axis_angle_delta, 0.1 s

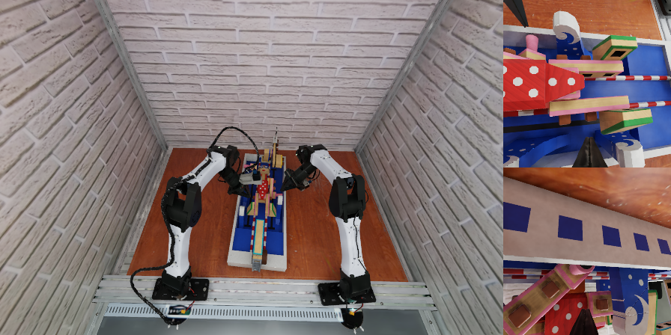R 393 -91 100, -28 64 -72, -93 -35 5, 0. L 336 68 135, -27 -59 -77, -96 13 24, 0. Camera -118 50 890, 63 1 -78, 2 -100 1

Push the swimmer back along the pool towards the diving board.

right position: 0.1 0.0 0.2; rotation: -0.06 -0.97 0.22 0.3
left position: -0.4 -0.8 -0.1; rotation: -0.82 -0.55 -0.13 1.3
